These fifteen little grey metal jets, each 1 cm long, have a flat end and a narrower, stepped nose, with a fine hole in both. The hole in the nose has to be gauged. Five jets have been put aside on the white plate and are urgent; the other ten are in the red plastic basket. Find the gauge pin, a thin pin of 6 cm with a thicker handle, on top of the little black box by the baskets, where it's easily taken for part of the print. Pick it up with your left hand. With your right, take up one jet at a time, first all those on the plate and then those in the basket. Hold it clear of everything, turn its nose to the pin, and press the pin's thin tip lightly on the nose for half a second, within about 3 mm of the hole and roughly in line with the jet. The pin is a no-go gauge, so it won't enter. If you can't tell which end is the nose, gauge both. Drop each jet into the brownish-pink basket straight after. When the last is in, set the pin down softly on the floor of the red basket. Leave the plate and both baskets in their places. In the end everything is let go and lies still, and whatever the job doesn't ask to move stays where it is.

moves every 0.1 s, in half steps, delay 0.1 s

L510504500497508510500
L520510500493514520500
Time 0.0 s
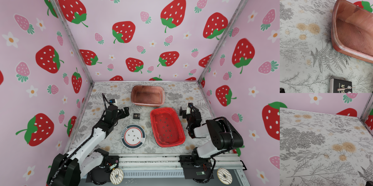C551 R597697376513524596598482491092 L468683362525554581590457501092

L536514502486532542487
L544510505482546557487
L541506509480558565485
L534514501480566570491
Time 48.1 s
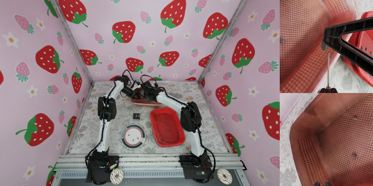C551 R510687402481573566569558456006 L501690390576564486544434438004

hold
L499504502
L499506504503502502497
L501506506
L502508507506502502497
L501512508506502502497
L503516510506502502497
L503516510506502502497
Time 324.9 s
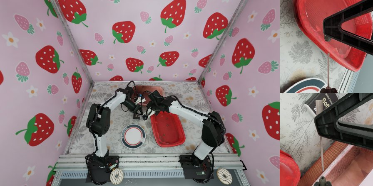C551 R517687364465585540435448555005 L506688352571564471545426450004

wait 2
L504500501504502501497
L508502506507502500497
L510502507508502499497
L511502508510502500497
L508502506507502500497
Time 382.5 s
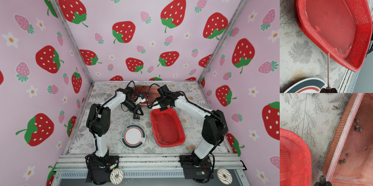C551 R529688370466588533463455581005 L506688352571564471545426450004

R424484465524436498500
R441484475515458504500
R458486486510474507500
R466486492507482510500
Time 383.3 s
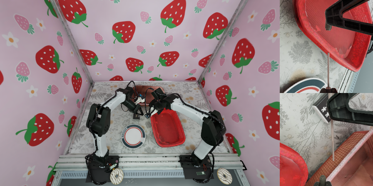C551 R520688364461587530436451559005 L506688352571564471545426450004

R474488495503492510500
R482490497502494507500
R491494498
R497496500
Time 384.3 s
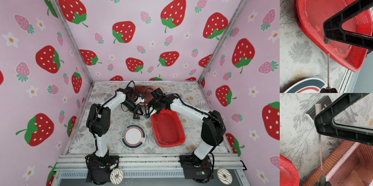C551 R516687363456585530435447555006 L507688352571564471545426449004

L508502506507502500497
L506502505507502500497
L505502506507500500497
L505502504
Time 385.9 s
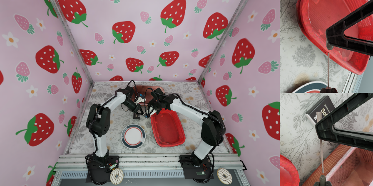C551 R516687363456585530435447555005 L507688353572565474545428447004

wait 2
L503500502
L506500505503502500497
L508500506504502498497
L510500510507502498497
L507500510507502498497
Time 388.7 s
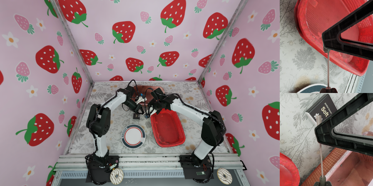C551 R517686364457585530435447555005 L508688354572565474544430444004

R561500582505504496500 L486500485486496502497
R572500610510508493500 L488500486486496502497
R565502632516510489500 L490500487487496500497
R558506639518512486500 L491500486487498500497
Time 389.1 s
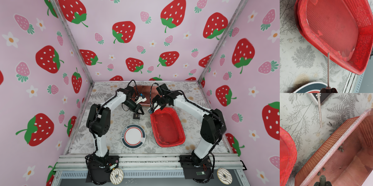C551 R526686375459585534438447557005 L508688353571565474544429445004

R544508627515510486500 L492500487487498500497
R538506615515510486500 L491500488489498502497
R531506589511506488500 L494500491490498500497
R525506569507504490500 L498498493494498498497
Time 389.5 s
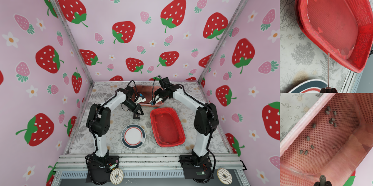C551 R532686392464583542439445557005 L507688352571565472546428448004

R519506545504502491517 L499498494
R516508532503502492517 L501500496
R514510521502502494510 L500502497
R514510521502502494500 L500502497
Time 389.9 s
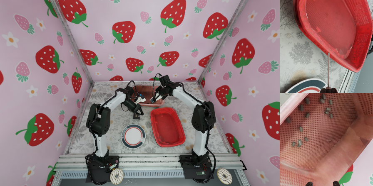C551 R533686397465583543439445557021 L507687352571564471545427449004

R513508522504502495500 L500502497
R513508522502502494500 L498504496
R513508520 L500502497
R508504513
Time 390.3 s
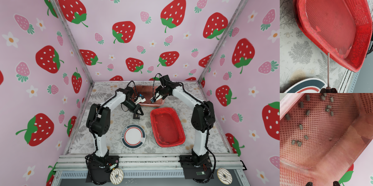C551 R534687398467584544438446557022 L506688352571564471545426450004

R505502504
hold
hold
hold
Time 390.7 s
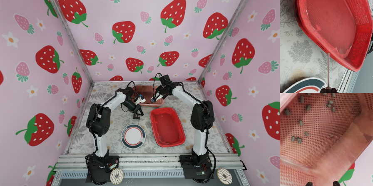C551 R535687400468584544438446557022 L506688351571564471546426450004

R522494504499506502500 L517498491508502503497
R547492508497512500500 L533498477512504507497
R597486511492528501500 L559498455528510516497
R636480510487542500500 L583494440543518525497
R656472496486556502500 L589492442556520532497
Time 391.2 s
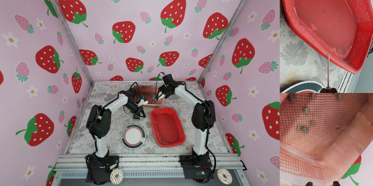C551 R544688402472586544442449563022 L512689346568567470546429446004

R657464481486564502500 L583496457562518537497
R650460458490568503500 L572506472563514543497
R646470437490568503500 L569506482565514544497
R627488428490560503500 L572512487566516542497
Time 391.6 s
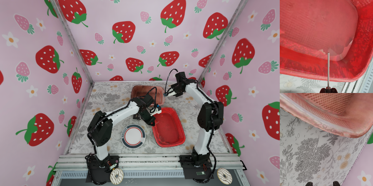C551 R570685402487588545465453581022 L527689331551583477543453423004

R610496431493550502500 L571532486561516546497
R577500445496534502500 L561574483554516548497
R552498454499524502500 L555596484549514548497
R530494470502514501500 L539598495539506535497
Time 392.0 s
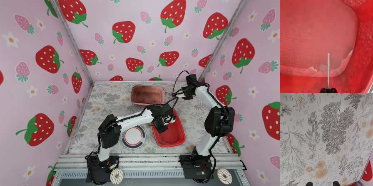C551 R588685393498590543485457589022 L541694322532594493535481408004

R517494478502510501500 L534588505530498520497
R508492483503506502500 L527562518522494507497
R502494487503506502500 L525548524520492500497
R502492487 L517536521516494499497
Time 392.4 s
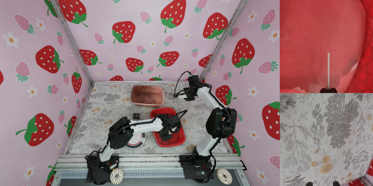C551 R590685391500591542488458590022 L546707318521598499533492406004

R501490488 L511530518514496501497
R500490490 L508522516513496502497
R500490493 L506518515512496504497
R501494498 L505516514512496504497
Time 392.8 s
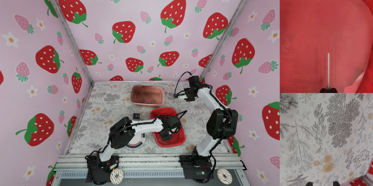C551 R591684390500590543490457590022 L547710319523597501534493406004

L503516512512498504497
R501504498 L503512512512498504497
L503512512512498504497
L502512511509498504497
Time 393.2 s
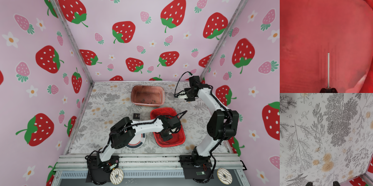C551 R591684390500590544491456589022 L547710319522597503535495406004

L501508508506498502497
L502502507
L502496504
L502496501
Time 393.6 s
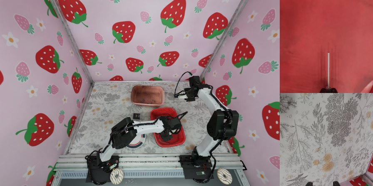C551 R591684390500590544491456589022 L547712320520598506535499406004

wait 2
L500504500
L498510499499500502497
L497518498498502503497
L494524498498502506497
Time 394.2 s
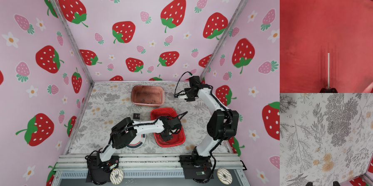C551 R591684390500590544491456589022 L548712321521598507536499407004

L494526498497500508497
L494522498498500506497
L497514498
L497508498
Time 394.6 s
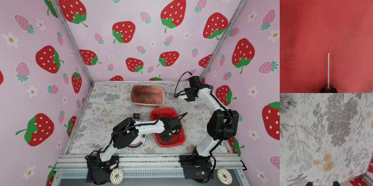C551 R591684390500590544491456589022 L547715320519598506536499407004

L497508498
L497508498
L497508498
L497508498
L497508498
L497508498
L498502499499502502515
L498498499498500499515
L496476499500500500512
L489458504
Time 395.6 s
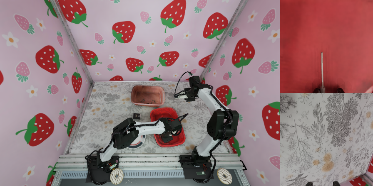C551 R591684390500590544491456589022 L548715319519598506534499406018

L480414500
L472370497
L472350497
L470346497502500491500
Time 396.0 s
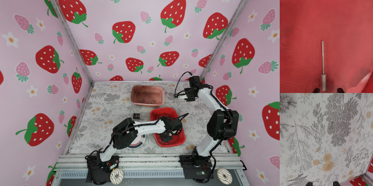C551 R591684390500590544491456589022 L546710318515599504534499406018

L470380497502500494500
L471416495
L475446496
L481456498
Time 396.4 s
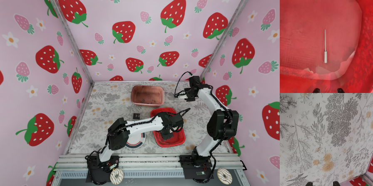C551 R591684390500590544491456589022 L543697318517598505534499406018

L489454502
L493454502502500491500
L495454504502500491500
L496454502502500491500
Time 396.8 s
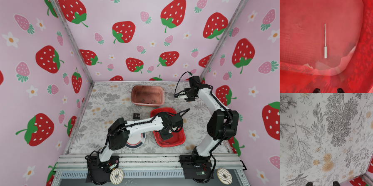C551 R591684390500590544491456589022 L542697317515599504534499406018

L498456503502500491500
L499466504502498494500
L499482504
hold
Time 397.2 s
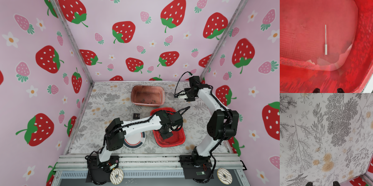C551 R591684390500590544491456589022 L542691317519598506534499406018

L499508502
L500508500
L502508501
L502506501
L502506501
L503506500
L503506500
L503506500
L503506500
L500506500
L500506500
L500506500
L500506500
L500506500
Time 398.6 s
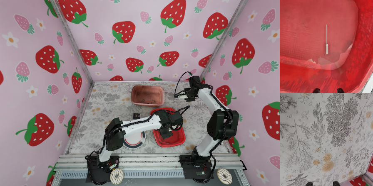C551 R591684390500590544491456589022 L542690318519598506535499406018

L500504500
hold
hold
hold
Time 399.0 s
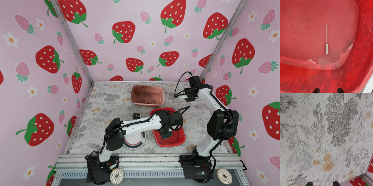C551 R591684390500590544491456589022 L542691318518598506535499406018

hold
hold
hold
hold
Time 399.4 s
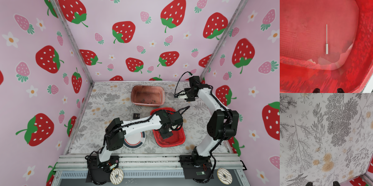C551 R591684390500590544491456589022 L542691318518598506535499406018

hold
hold
hold
hold
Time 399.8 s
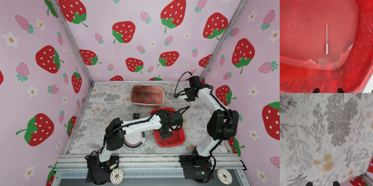C551 R591684390500590544491456589022 L542691318518598506535499406018

hold
hold
hold
hold
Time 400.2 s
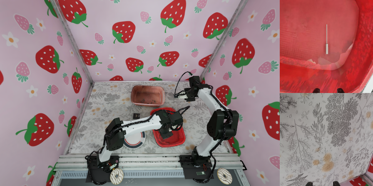C551 R591684390500590544491456589022 L542691318518598506535499406018

done
